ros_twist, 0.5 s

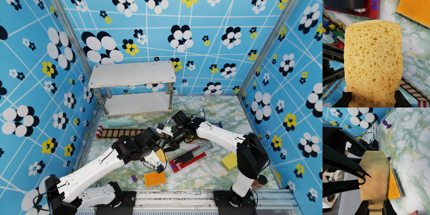R 190 65 182, -43 78 -46, 67 -6 -74, 21. L 192 115 197, 43 -24 -87, -45 78 -43, 55. Camera -115 62 894, 64 1 -77, 0 -100 -1

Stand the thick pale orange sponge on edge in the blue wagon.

right_twist: {linear: {x: -0.002, y: 0.000, z: -0.001}, angular: {x: -0.01, y: 0.00, z: 0.00}}
right_gripper: {position: 0.013}
left_twist: {linear: {x: 0.000, y: 0.000, z: 0.001}, angular: {x: 0.00, y: 0.00, z: 0.00}}
left_gripper: {position: 0.044}
